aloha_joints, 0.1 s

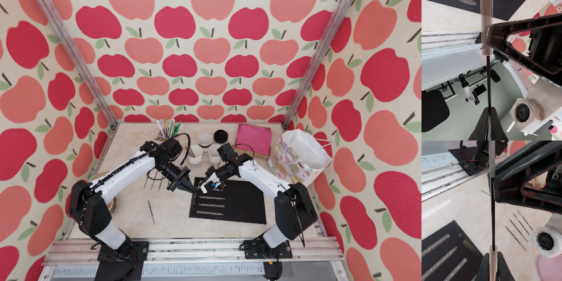R joints 30 90 65 -43 -56 -102, 217 -17 164, -24 82 -52, 68 53 51, 7. L joints -34 96 83 -74 62 -59, 169 6 225, -48 -74 -47, 54 -67 51, 2. Camera -114 -48 890, 63 -2 -78, -1 -100 1
[-0.602, 1.671, 1.452, -1.290, 1.091, -1.027, 0.02, 0.523, 1.577, 1.127, -0.749, -0.979, -1.776, 0.08]

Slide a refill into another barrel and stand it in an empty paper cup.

[-0.582, 1.727, 1.449, -1.271, 1.091, -0.978, 0.00, 0.523, 1.573, 1.132, -0.755, -0.980, -1.774, 0.00]
